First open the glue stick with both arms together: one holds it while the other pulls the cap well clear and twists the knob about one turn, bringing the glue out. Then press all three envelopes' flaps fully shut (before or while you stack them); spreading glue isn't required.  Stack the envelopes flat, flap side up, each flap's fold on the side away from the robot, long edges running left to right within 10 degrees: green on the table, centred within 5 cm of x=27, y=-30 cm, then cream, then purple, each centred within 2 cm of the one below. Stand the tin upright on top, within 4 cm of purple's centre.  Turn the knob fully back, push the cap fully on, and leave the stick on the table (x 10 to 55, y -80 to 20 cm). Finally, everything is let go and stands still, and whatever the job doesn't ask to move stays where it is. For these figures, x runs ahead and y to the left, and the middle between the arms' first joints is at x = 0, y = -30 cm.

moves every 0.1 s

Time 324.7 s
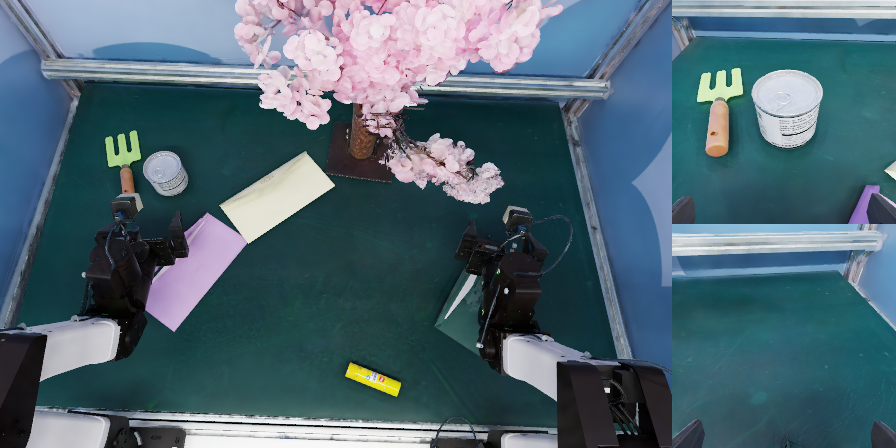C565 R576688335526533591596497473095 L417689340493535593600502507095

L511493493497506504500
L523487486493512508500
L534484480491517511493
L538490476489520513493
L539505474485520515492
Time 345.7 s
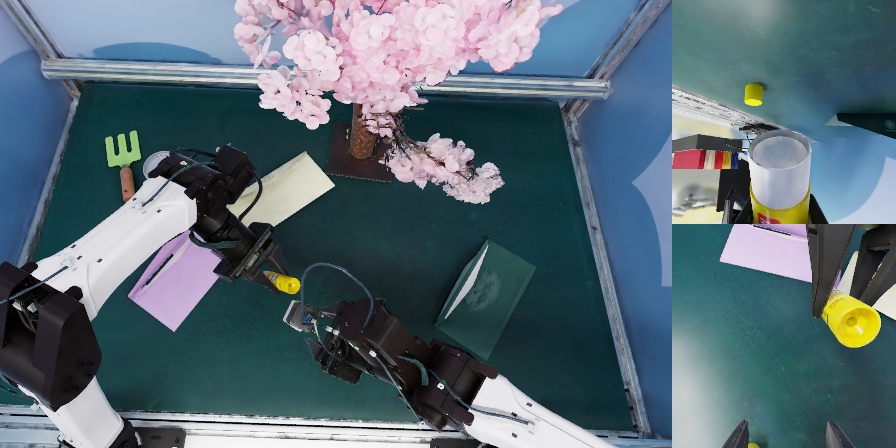C565 R491674287439567542544485588044 L479678304560570462553500585024

R496492514501493491500
R497494511500494492500
R498497509500494492500
R497497510500495493500
R499498508499496494500
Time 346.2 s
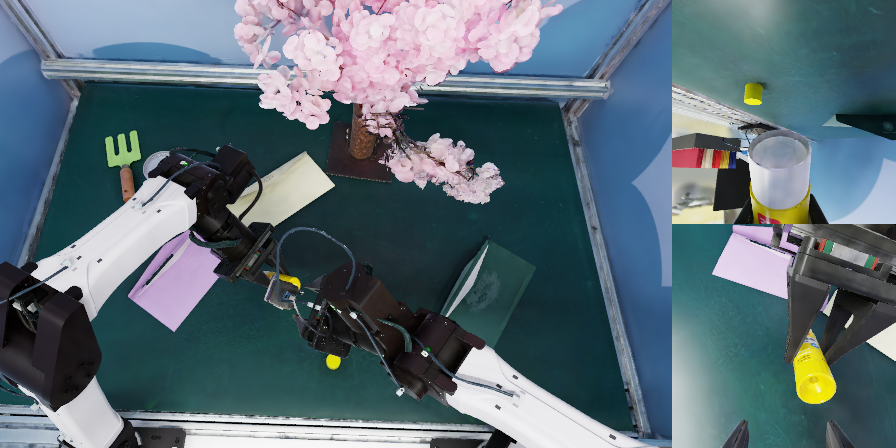C565 R487667293439568541537478590044 L479678304560570462552501585024

R501500506499497495500
R501501504498497495500
R502503503498498495500
R502503504498498495500
R502503504498499496500
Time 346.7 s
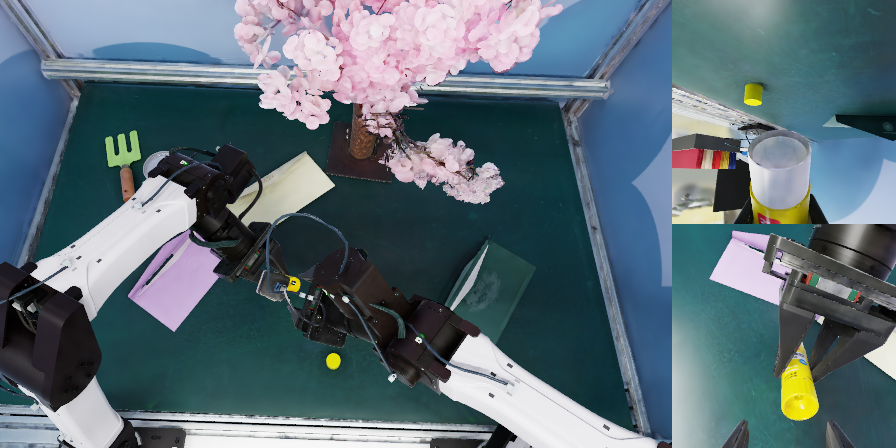C565 R485664296439568541534476591044 L479677304560570462552501585024

R502503504498499496500
R503504503497499496500
R504506501512483488500
R505508500526467479500
R505509498538454473500
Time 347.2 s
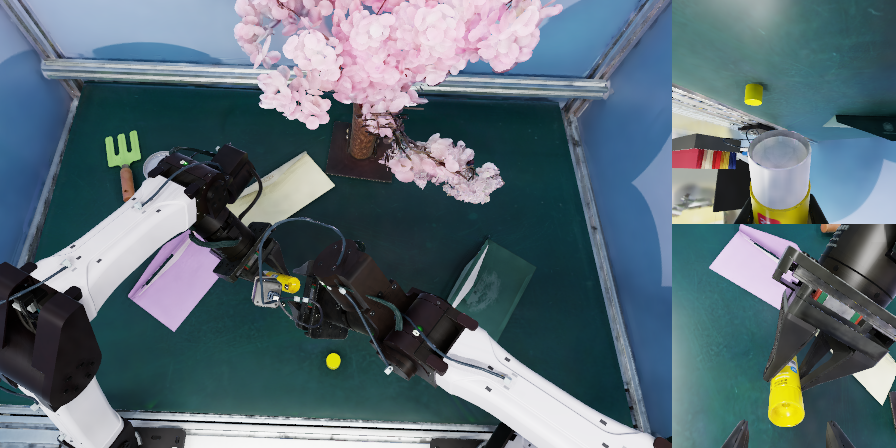C565 R485663297439568541514459590044 L479677304560571462552501585024

R505508498544448470500
R505508498547444468500
R505508498548443467500
R505508498534458475500
R505508499520474484500
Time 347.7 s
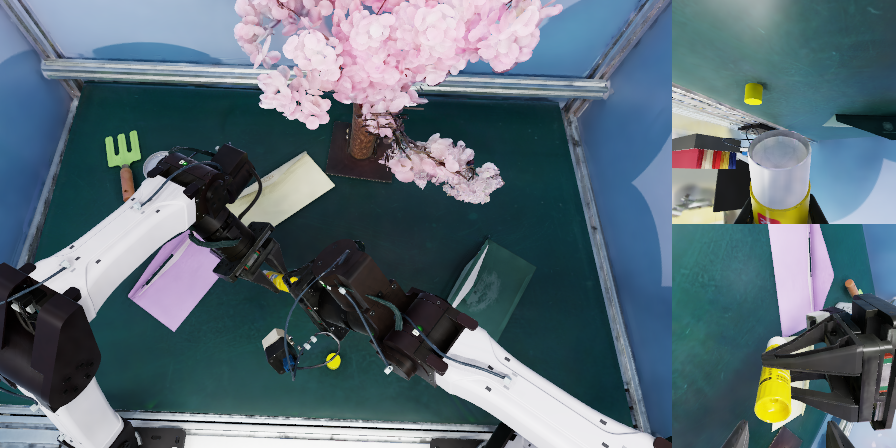C565 R486664297438568539452427550044 L479677304560571463552501585024

R505508499508487490500
R505509499502494494500
R505509499500497495500
R505509499498499496500
R505509499497500497500
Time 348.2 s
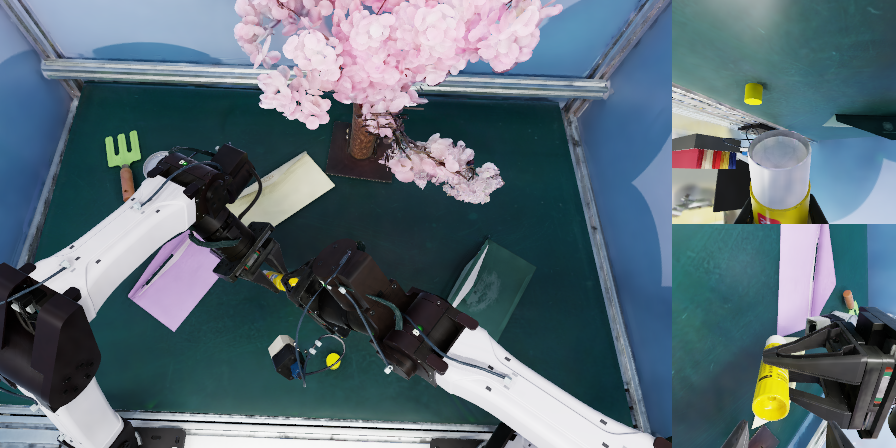C565 R486664297437568539443426536044 L479677304560571463552501585024

R505509499497500497500
R505509499497500497500
R505509499497500497500
R505509499496501497500
R505509499496501497500
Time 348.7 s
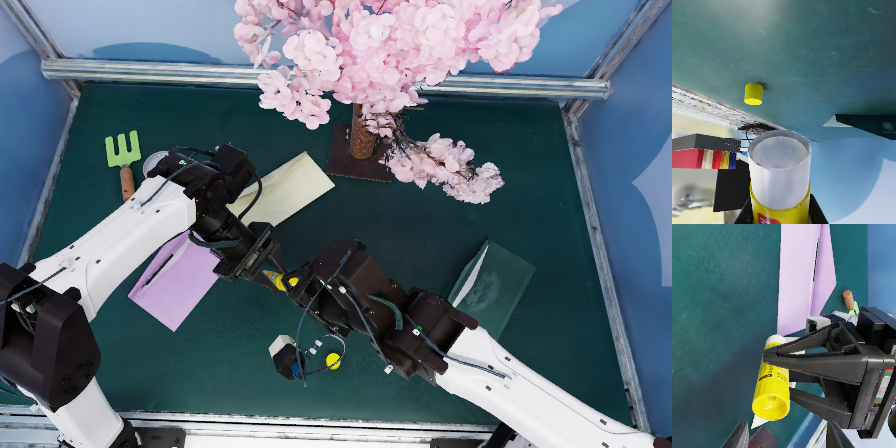C565 R486664298437568539443427536044 L479677304560571463552501585024

R505509498497501497500
R505508498497500497500
R505507498497500497500
R505507498497500498500
R505507498497501498500
R504507498497501498500
R504507498497501498500
R504507498497501498500
R504507498497501498500
R504507498497501498500
R504507498497501498500
R504507498497501498500
R503506499
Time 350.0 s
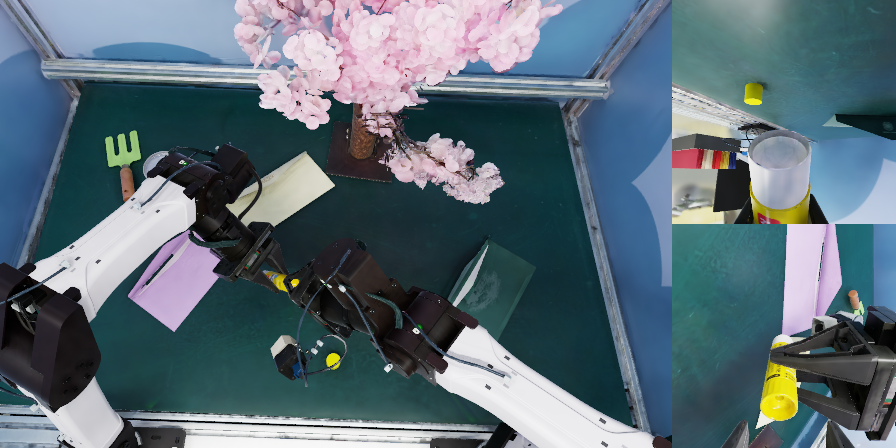C565 R487665297438569538442428537044 L479677304560571463552501585024

R502504499
R501503499
R501503499
R500503500
R500503500
R497507503
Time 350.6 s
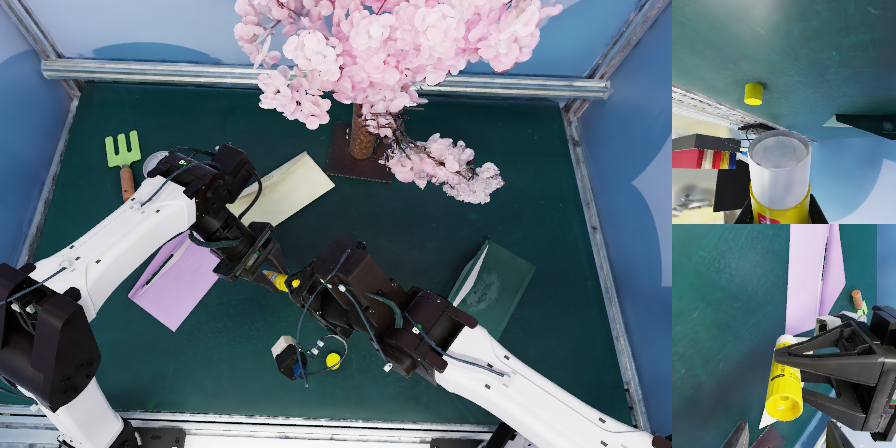C565 R487666297439570537441429538044 L479677304560571463552501585024

R495509505
R494511507
R493508508
R493506507
R492505506
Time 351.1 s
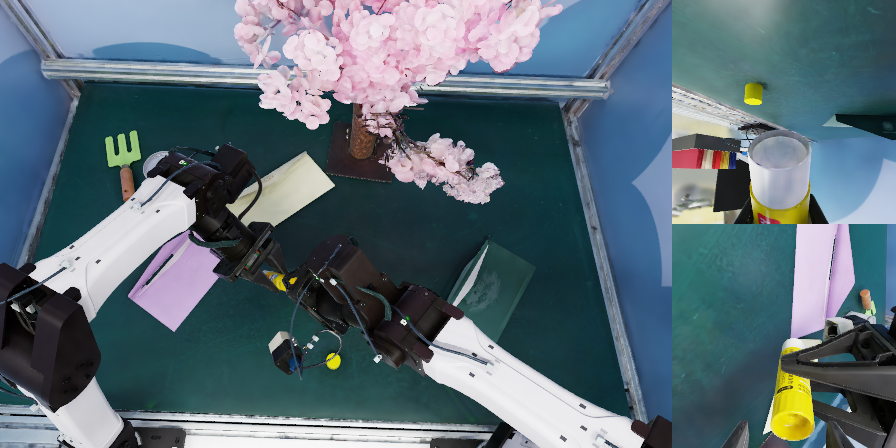C565 R486670299440572536441430540044 L479677304560571463552501585024

R492506505
R492506504
R494504503
R495503502
R496502501501499501470
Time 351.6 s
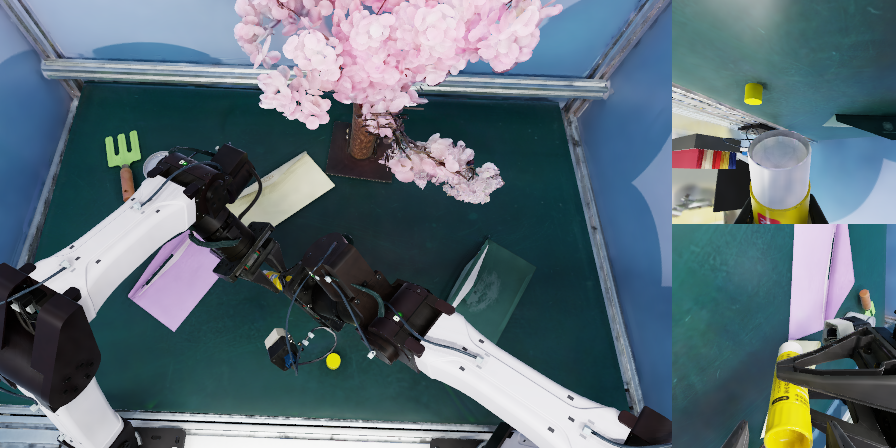C565 R484671300440571537441430539037 L479677304560571463552501585024

R497502501501499501470
R497502500501499501485
R497502500501499501491
R497502500501499501491
R497502500501499501491
R497502500486516509490
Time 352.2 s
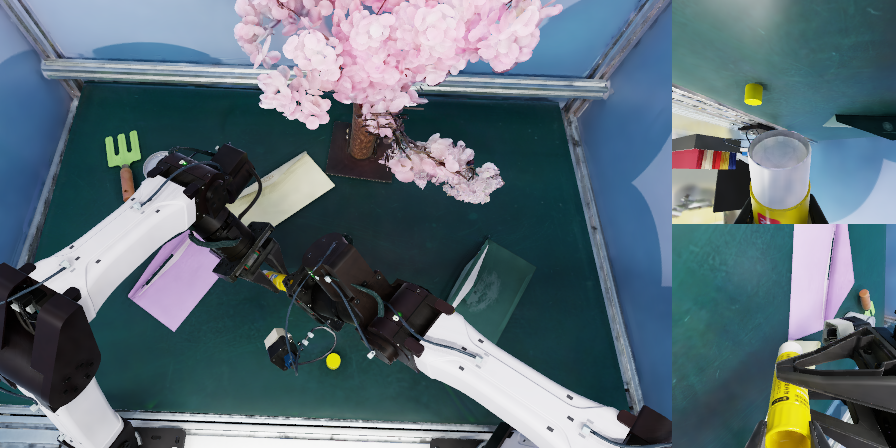C565 R484671300440571537442430541024 L479677304560571463552501585024

R498502500471533517490
R498501500459548524490
R498501501453555528490
R499501501449559529490
R499501502448561530490
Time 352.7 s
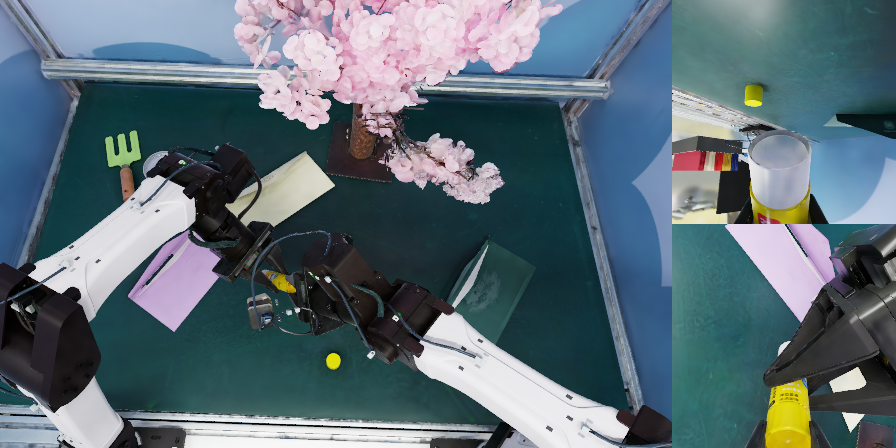C565 R483671300441571538498452588024 L479677304560571463554499584024

R499501501447562530490
R499501501447562530490
R499501502447563530490
R500501502446563530490
R500501502446563530490
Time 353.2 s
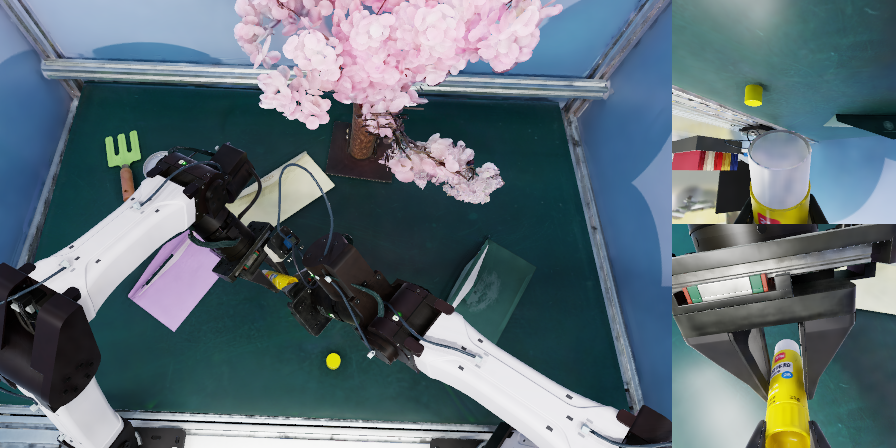C565 R482669300442572538569519569023 L479677304560571463553499585024

R500501502446563530490
R499501502447563530490
R499501502447563529490
R500502502447563528490
R500502502447563528490
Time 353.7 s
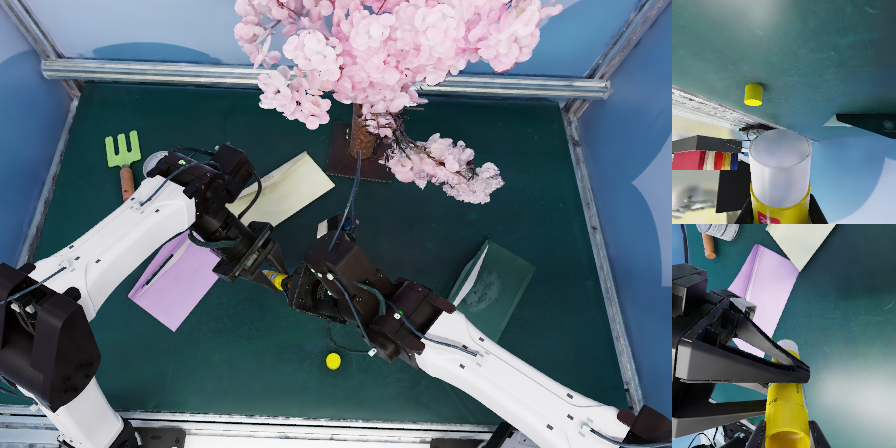C565 R482669302441573534572567481023 L479677304560571463553499585024

R500502502462546520532
R500502502477530512532
R500502502489516505520
R501501502496508502500 L500501500503503498490
R501500502499505500500 L500501500503503498490
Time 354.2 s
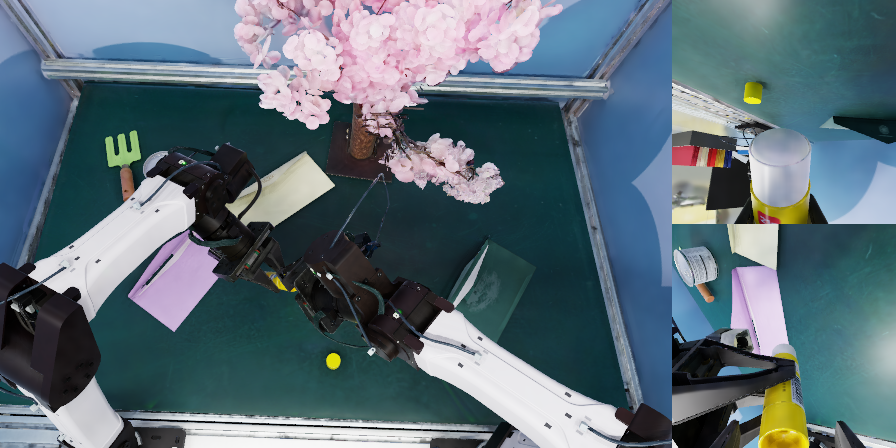C565 R482669302441574533550565443054 L479677304560571463550503587024

R501500502500503499500 L500501500503503498490
R501500502516485491500 L499501500504503498490
R501500502532468482500 L499501500504503498490
R501500502544453475500 L500501500503503498490
R501500502551446472500 L500502500503503499490
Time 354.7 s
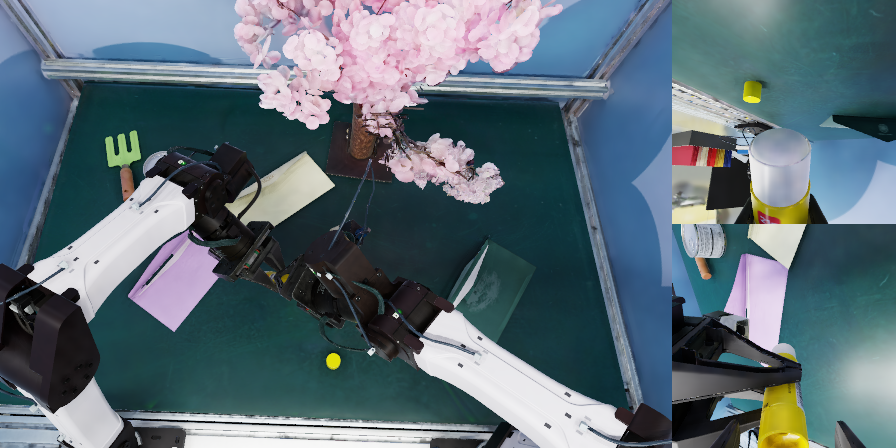C565 R482669302442574534570567476054 L479677304561570463550503587024

R501500502554442470500 L500502500503503499490
R501500502556440469500 L499502500503503499490
R501500502557439469500 L499502500503503499490
R501500502557438468500 L499502500503503499490
R500500501557438468500 L499502500503503499490
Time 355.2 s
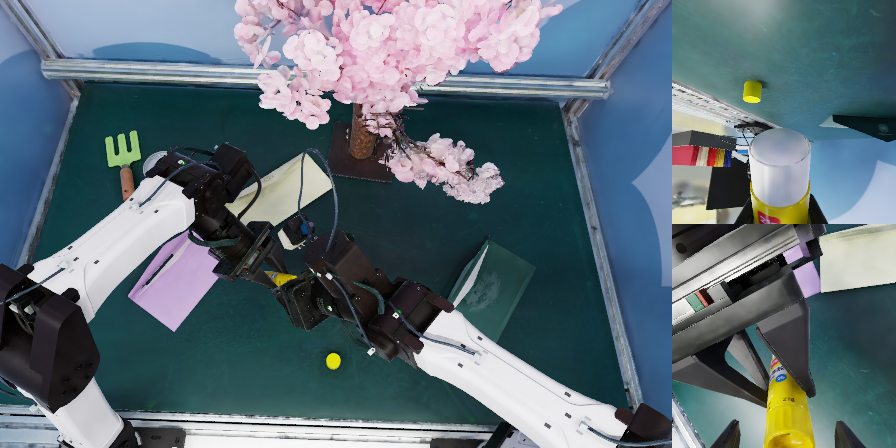C565 R482669301441572537572526564054 L479677304561570463550503587024

R501500501557438468500 L499502500503503499490
R501500501557438468500 L499502500503503499490
R500501500557438469500 L499502500502503499490
R500501500556438469500 L499502500
R500501500556438469500 L499502500
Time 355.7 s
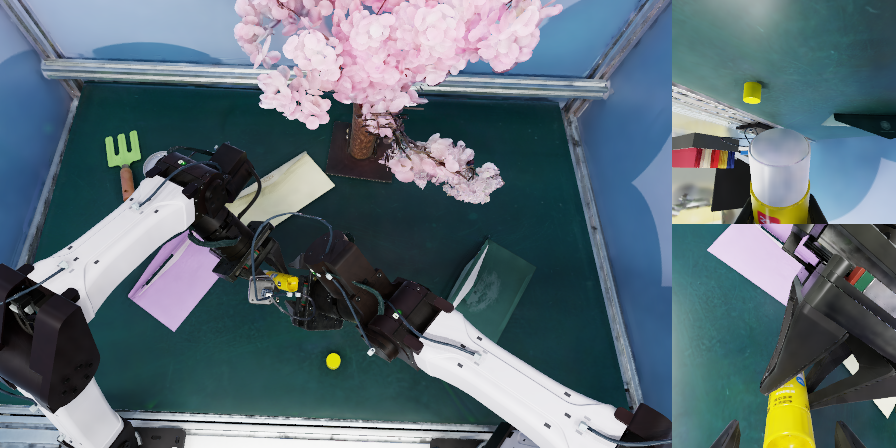C565 R483671300440571537505456590054 L479677304561570463552500586024

R500500500556438469500 L500502499
R500500500556438469500 L500502499
R500500500541455477460 L500502499
R501500500526472485460 L499502500
R501500500514486492480 L499502500
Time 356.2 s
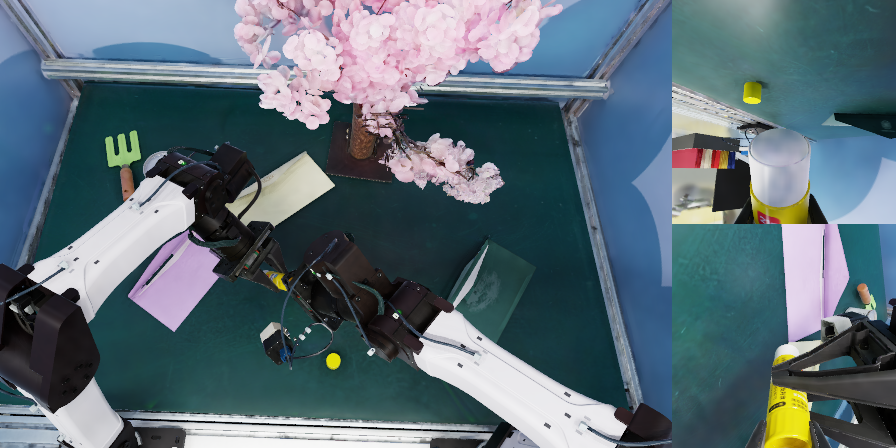C565 R484671301438570536446429545023 L479677304561570463552500585024

R501501500508493495492 L499502500
R501501500505496496492 L500502499
R501501500503498497492 L500502499
R501501500487516506490 L500502499
R501501500472533515490 L499502500
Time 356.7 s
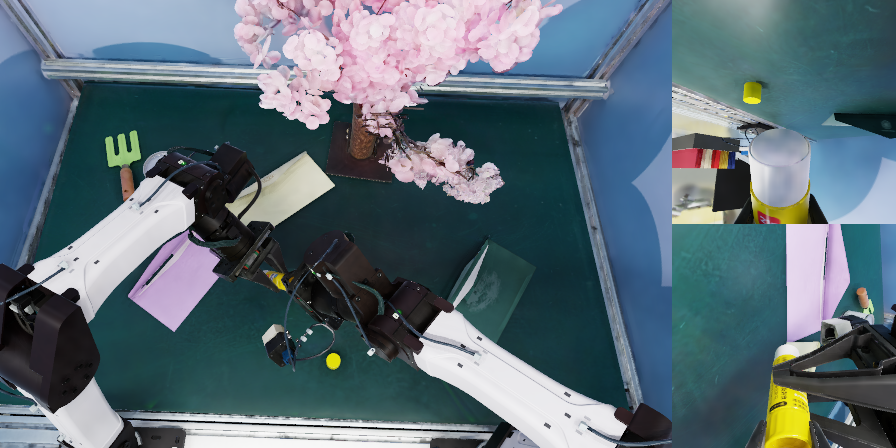C565 R484671301438570536448429548023 L479677304561570463552500585024

R501501500459548522490 L499502500
R501501499453555525490 L499502500
R501501499450559527490 L500502499
R501501500448561528490 L500502499
R501501500447562528490 L499502499
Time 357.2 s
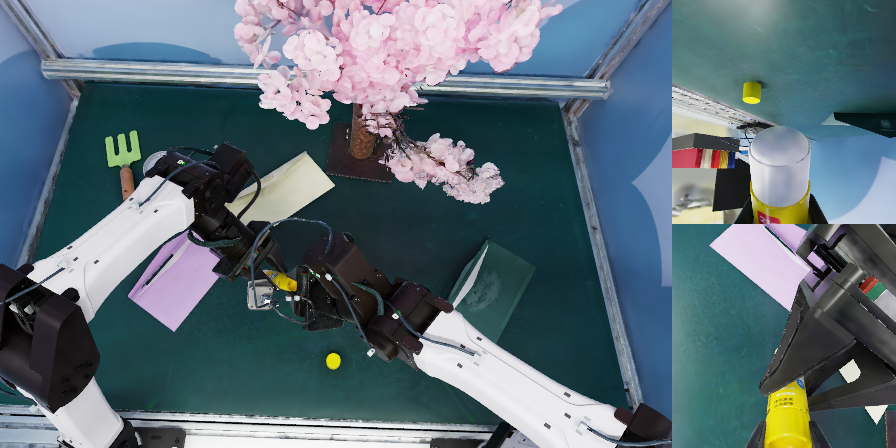C565 R482670300440570538515464592023 L479677304561570463552500585024

R502501500446562529490 L499502500
R502501500446563529490 L499502500
R502501500446563529490 L499502499
R502501500446563529490 L499502499
R502501500446562529490 L499502499
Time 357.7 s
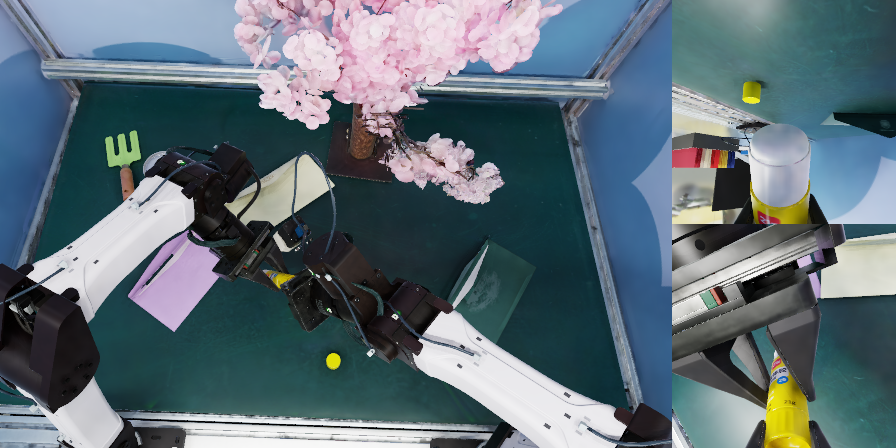C565 R482669301442572538577533555023 L479677304561570463552500586024

R502501500446562529490 L499502499
R502501500446562529490 L499502499
R502501500446562528490 L499502499
R502501500446562528490 L499502500
R502501500461546520490 L499502499
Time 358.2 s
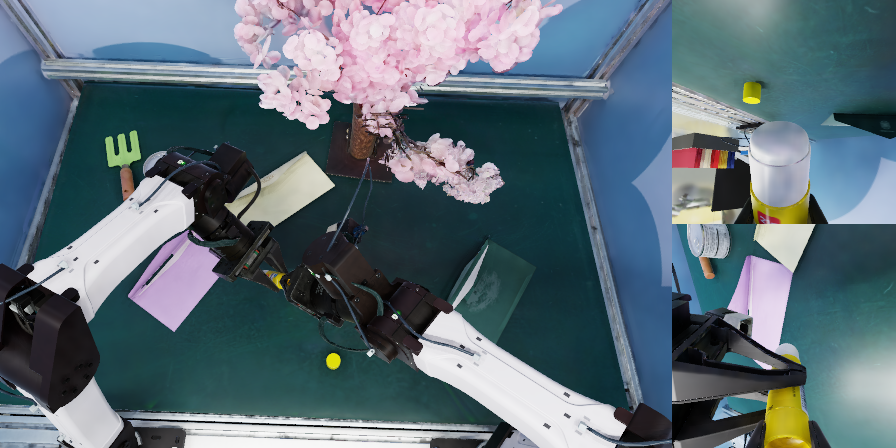C565 R482669303442573535564568464023 L479677304561570463552500586024

R502501500475529512490
R502502500487515505490
R502501500494508502490
R502501500497504500490
R502501500
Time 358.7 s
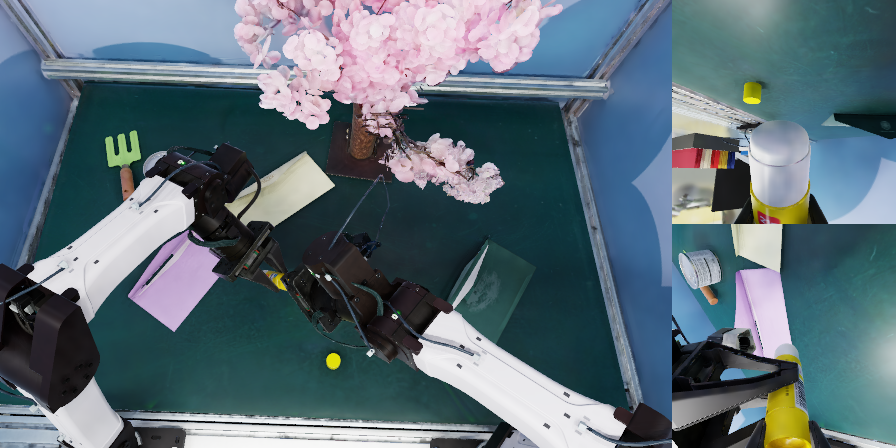C565 R482669303441573535549566443023 L479677304561570463552500586024

R503501500
R502501500
R502501500
R502501500
R502501500
R503501500
R503501500
R503501500
R502501500
R502501500
R502501500
R502501500
R503501500
R503501501
R503501501
R502501500
R502501500
R502501500
R502501500
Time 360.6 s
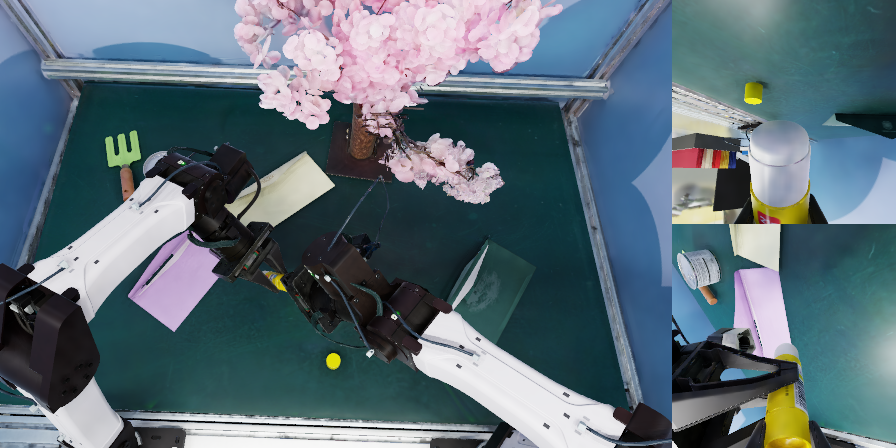C565 R482669303441573535549566443023 L479677304561570463552500585024

R502501500500500498522
R502501500500500498522
R502500501501501499514
R501499502 L501500501497496501490
R501498502 L501500501497496502490
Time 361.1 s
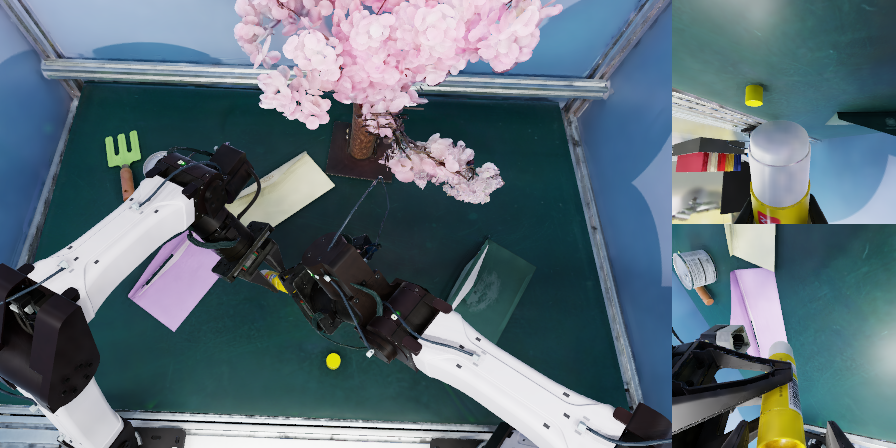C565 R482670302442574534549565442044 L479677304560571463555497584024

R501498502 L501500500497496501490
R510488497 L501500501497496501490
R520477492 L501500501497496501490
R525470489 L501499501498496501490
R525475492506496496500 L491504491501496507490
R524487499510492492500 L481509481505496513490
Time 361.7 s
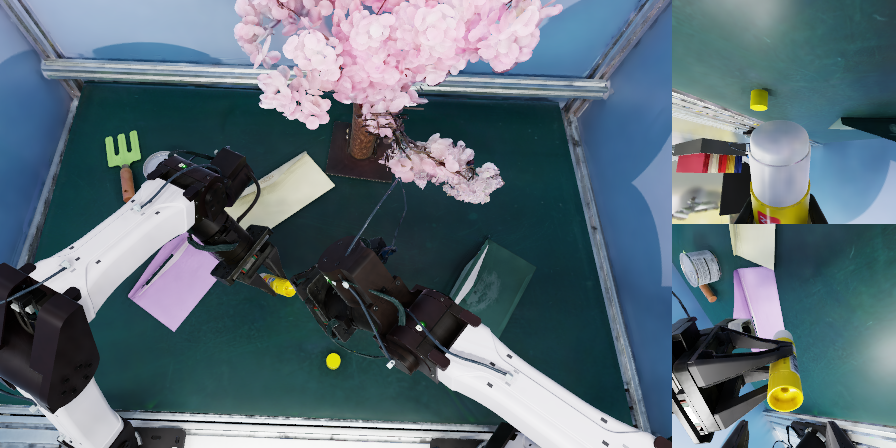C565 R488664299443575534551565444044 L477680302557572462555501584024

R518496502510491491500 L481505482507497513490
R518498504512489490500 L480499483512497514490
R520497504515487489500 L478501484514497515490
R518496503514489490500 L480505486511496514490
R520499503514488489506 L478506486512495515490
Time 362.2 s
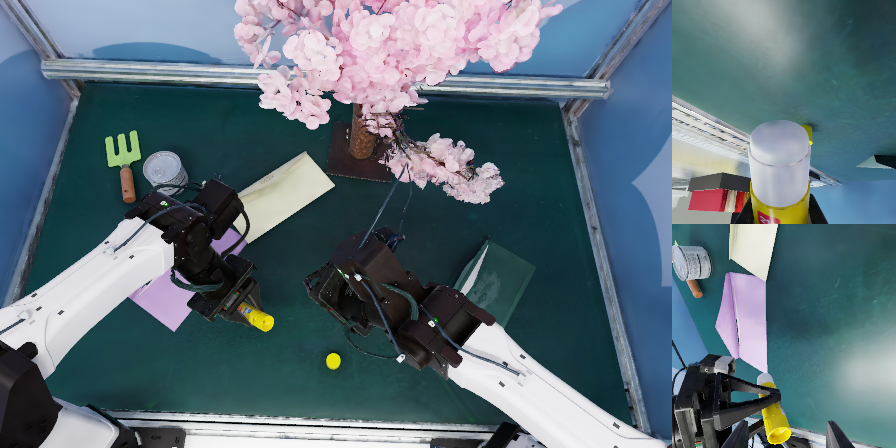C565 R493665300448578535565563458045 L467683291542585468556503583024

R522502504515487487506 L476508486514495516490
R521503504512489488500 L479506488512495514490
R522502504513487487500 L478506488514495515490
R523502504514485486500 L477510489515495517490
R520500503512488489500 L481509491512495514490
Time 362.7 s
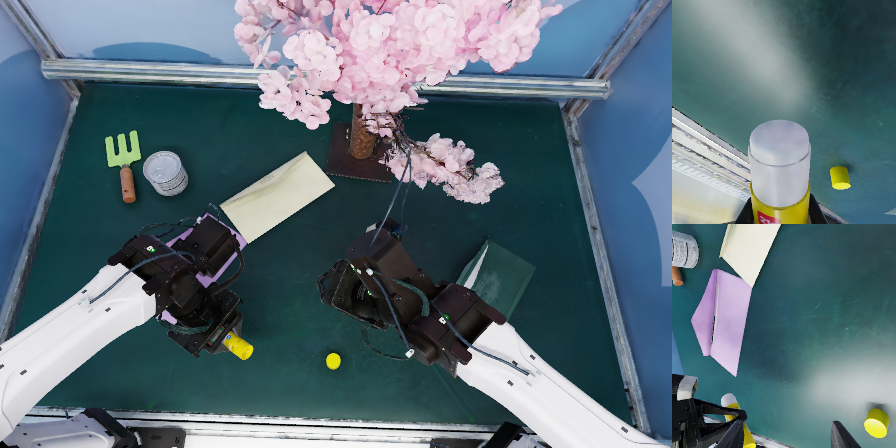C565 R499667301453580537579557476049 L458688282525595479558503582024

R522502503513486488500 L485515497514494515490
R523503503513484486500 L487523502516493517490
R527504504514482484505 L491534503516494517490
R527504504515481483505 L495537510516493515490
R521502502512485487500 L500526517515492509490
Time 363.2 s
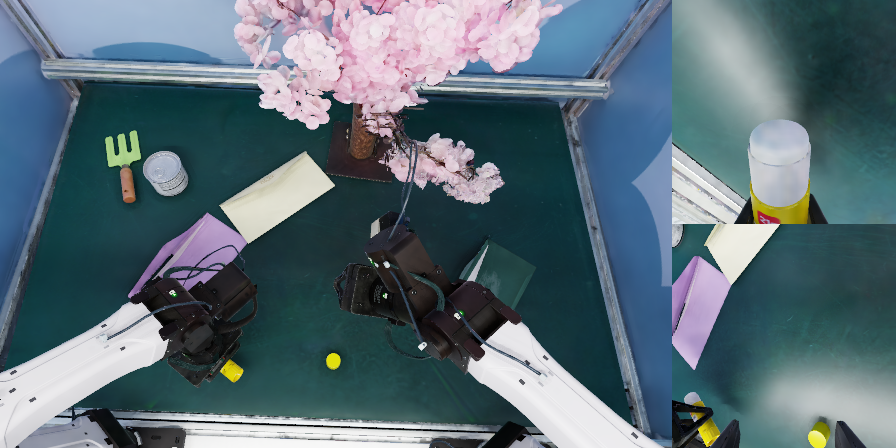C565 R507670302459583538589545498054 L452699277503599490559506581024

R521502502512485486500 L503525519512492505490
R523503504512483485500 L505526517511493502490
R527505505512481483500 L505524514509494500490
R529505504512479482500 L506519513507494499490
R528505503512478482506 L507509514507494498490
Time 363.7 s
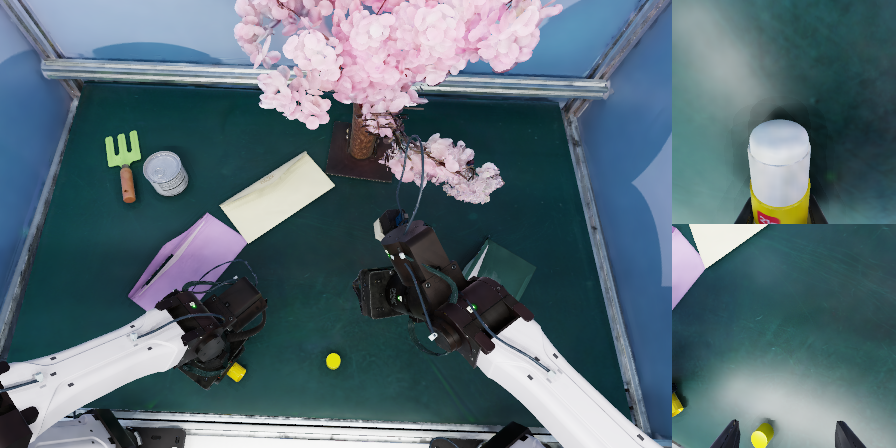C565 R515673303466585539594528521055 L451709278499600494557505582024

R528505502512477482506 L507505513507495498490
R528505502511477482505 L506505512506495498522
R528505502511476482500 L506505512506495498522
R526505502510476483500 L506490513506495498519
R525505501508477484500 L508476514507495498500
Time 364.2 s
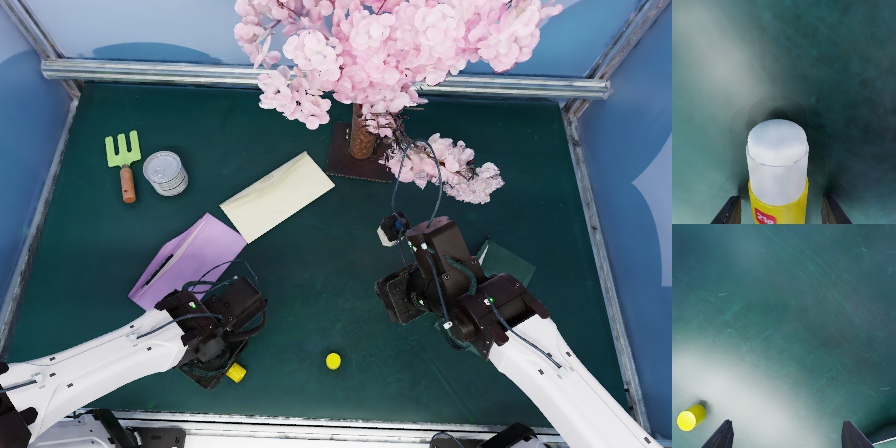C565 R524676304473588539588506547061 L452708278499600495556505582044

R519503500507481487500 L507471513507495498500
R518503500506482488500 L502461516506491498500
R518504499505482488500 L496456516504486500500
R518504500504483489500 L492456516503484501500
R520505500504481488506 L487458520503482501500
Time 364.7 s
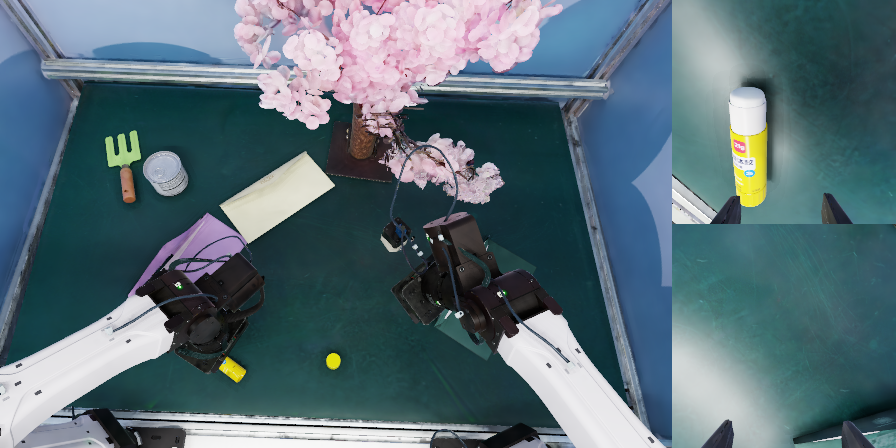C565 R531678305477589539577492563063 L453695284502600499550500587045

R521506500504480486506 L482461522502480501500
R517506499503483488500 L484469520502482502500
R517508498502482488500 L483477525502483501500
R518509498502481488500 L480486530501483502500
R518510499501483489500 L480491532501483502500
